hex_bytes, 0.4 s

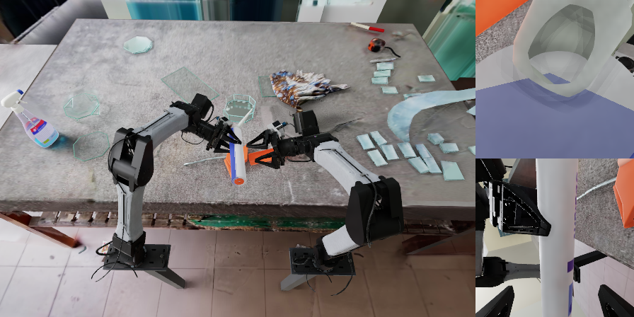R 58 687 462, -92 38 7, 37 92 -12, 81. L -5 718 510, 88 34 -32, 41 -89 18, 43. Camera 894, 0 84 54, 100 0 0

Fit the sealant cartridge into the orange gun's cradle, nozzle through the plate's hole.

8658458F77CB83F8292677F580F8037F47F57FAB41
